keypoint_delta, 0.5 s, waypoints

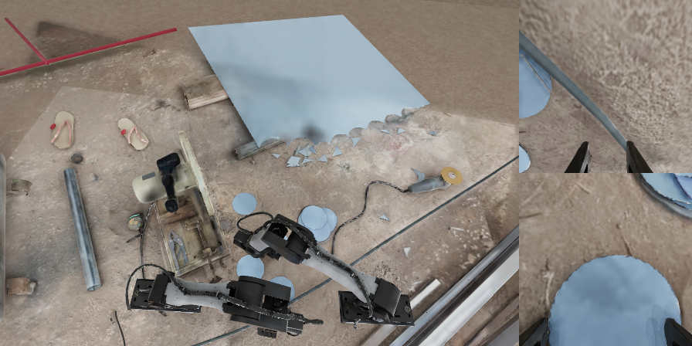R 81 1204 380, 41 81 42, 82 -13 -55, 93. L 48 1153 70, -2 100 0, -17 0 -99, 31. Camera 1224, 1 85 52, 100 -2 0

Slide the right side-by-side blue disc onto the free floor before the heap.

R537507474507514480505498484 L500501500500499496502499504
